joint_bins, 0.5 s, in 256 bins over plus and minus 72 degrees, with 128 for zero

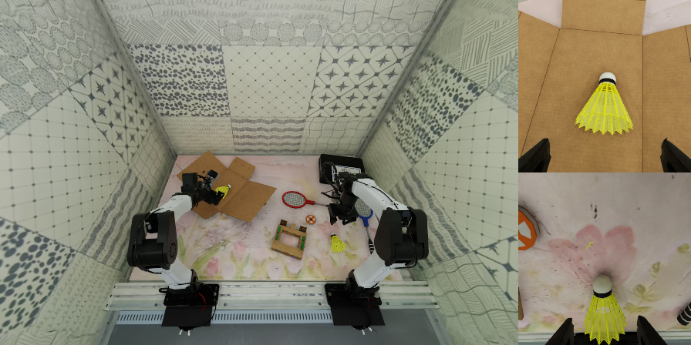R joints 1 97 72 -75 -1 2, 256 -296 87, -20 1 -98, -2 -100 0, 51. L joints 4 95 53 -6 25 25, 422 264 86, 62 -38 -68, -52 -86 1, 86. Camera -94 53 859, 63 0 -77, 0 -100 0

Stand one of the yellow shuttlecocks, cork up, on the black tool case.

127 127 128 129 128 127 139 128 128 128 128 128 128 239
